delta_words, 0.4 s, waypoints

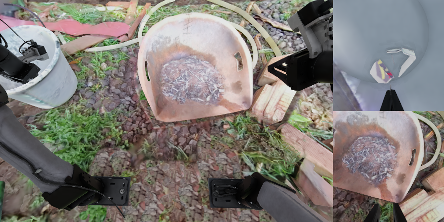R 262 315 241, -27 75 60, 92 1 40, 19. L -483 491 304, 2 100 -6, 96 -4 -29, 1. Camera 590, -1 93 37, 100 2 0

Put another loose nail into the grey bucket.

R right 0 open 1 L left 7 down 29 away 10 tipaway 3 ccw 1 tipleft 1 close 1
